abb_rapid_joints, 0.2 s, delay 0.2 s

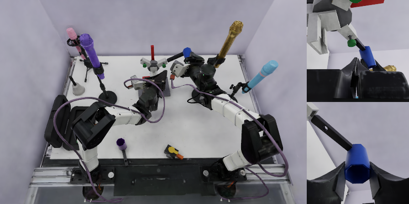R joints 20 88 57 28 -3 -67, 469 -153 301, 92 40 -4, 19 -35 92, 41. L joints -48 108 58 56 -39 -87, 418 -35 257, 99 -15 8, -8 1 100, 0. Camera -157 12 948, 51 1 -86, -1 -100 -1
T_ROB_R: MoveAbsJ [20.1,87.6,56.5,27.9,-3.0,-66.7], vmax, fine, tool0;
T_ROB_R: g_MoveTo 40.9;
T_ROB_L: MoveAbsJ [-47.9,108.4,58.1,56.0,-39.4,-86.7], vmax, fine, tool0;
T_ROB_L: g_MoveTo 0.0;

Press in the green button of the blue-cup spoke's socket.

T_ROB_R: MoveAbsJ [22.1,88.7,56.3,29.3,-0.6,-66.6], vmax, fine, tool0;
T_ROB_R: g_MoveTo 0.0;
